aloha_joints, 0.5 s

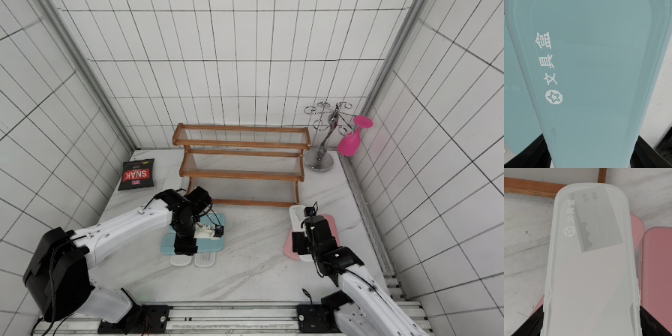R joints 20 50 24 -28 9 12, 235 -252 67, 61 4 -79, 6 -100 0, 72. L joints -37 92 65 -67 0 49, 210 150 78, -4 4 -100, -100 -8 4, 72. Camera -56 -59 791, 65 0 -76, -1 -100 0
[-0.641, 1.598, 1.136, -1.165, -0.001, 0.854, 0.78, 0.342, 0.871, 0.424, -0.485, 0.152, 0.213, 0.78]

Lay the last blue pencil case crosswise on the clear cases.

[-0.618, 1.569, 1.075, -1.085, 0.002, 0.964, 0.34, 0.342, 0.871, 0.424, -0.485, 0.152, 0.213, 0.34]
